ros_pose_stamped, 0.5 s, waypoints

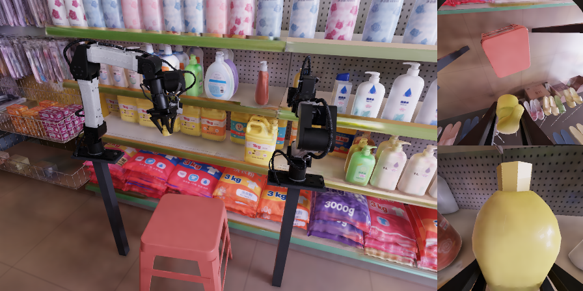R 306 -413 390, 100 2 -10, 2 -100 0, 62. L -10 79 311, -16 -18 -97, -21 -95 22, 33. Camera -844 -299 774, 84 18 -51, 21 -98 0
right_pose: {position: {x: 0.3063, y: -0.4135, z: 0.3900}, orientation: {x: -0.740, y: -0.008, z: -0.672, w: 0.007}}
right_gripper: {position: 0.0619}
left_pose: {position: {x: -0.0105, y: 0.0791, z: 0.3108}, orientation: {x: 0.986, y: -0.113, z: -0.072, w: 0.101}}
left_gripper: {position: 0.0329}

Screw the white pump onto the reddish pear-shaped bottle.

right_pose: {position: {x: 0.3052, y: -0.4137, z: 0.4286}, orientation: {x: -0.706, y: -0.009, z: -0.708, w: 0.005}}
right_gripper: {position: 0.0208}
left_pose: {position: {x: -0.0106, y: 0.0791, z: 0.3110}, orientation: {x: 0.986, y: -0.114, z: -0.072, w: 0.101}}
left_gripper: {position: 0.0225}
